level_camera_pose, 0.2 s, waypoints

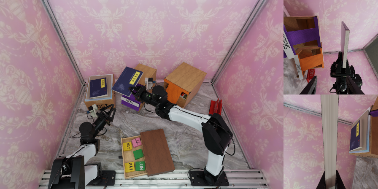R -62 586 521, -84 1 54, 15 96 22, 10. L -163 652 436, 57 -15 81, -6 -99 -14, 49. Camera 885, 0 77 63, 100 0 0
R485646380416501554515596522010 L459663359557485581494401486049

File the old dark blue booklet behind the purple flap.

R485646380416501554515596522000 L458654363552475582488403478049
